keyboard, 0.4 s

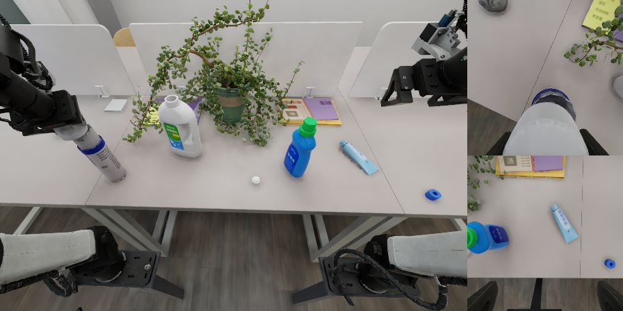R 366 241 347, 3 89 46, 100 -1 -3, 94. L -409 306 361, -22 86 46, 92 2 40, 61. Camera 548, -1 77 64, 100 1 0

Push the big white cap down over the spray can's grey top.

L> d1 f10 s3 k1 l1 x7
